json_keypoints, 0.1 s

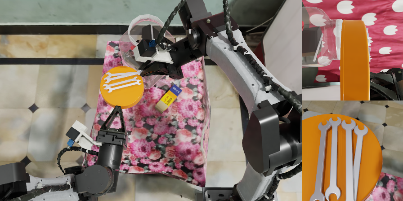R 326 -11 279, -17 82 -55, 97 23 3, 14. L 222 55 258, 99 -14 2, -3 -1 100, 19. Camera 32 -37 919, 32 1 -95, 0 -100 -1
{"right": {"points": [346.8, -109.0, 344.0, 309.6, -14.5, 278.0, 342.3, -6.7, 279.1]}, "left": {"points": [103.1, 71.1, 255.4, 221.4, 54.7, 278.0, 222.4, 55.0, 238.5]}}

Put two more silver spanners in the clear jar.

{"right": {"points": [341.6, -107.9, 383.5, 312.6, -12.5, 316.0, 332.0, -7.8, 317.3]}, "left": {"points": [103.2, 71.0, 255.3, 221.7, 53.9, 267.9, 222.2, 54.1, 247.9]}}
